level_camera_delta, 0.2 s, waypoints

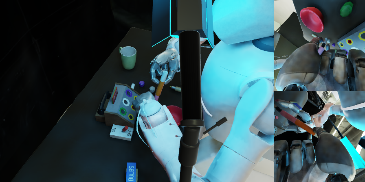R 98 754 748, -3 32 -95, 100 1 -3, 17, tips -38 -89 195, -36 -112 195, -20 -80 96, 0 -81 91, 19 -87 80. L 74 878 732, 31 87 38, -69 -7 72, 28, tips -41 82 197, -40 120 198, -19 77 100, 2 78 95, 21 84 84. Camera 984, 0 73 68, 100 0 0

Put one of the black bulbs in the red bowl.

R500500500500500500483t500500500 L501501501500500499472t505510495i504488495
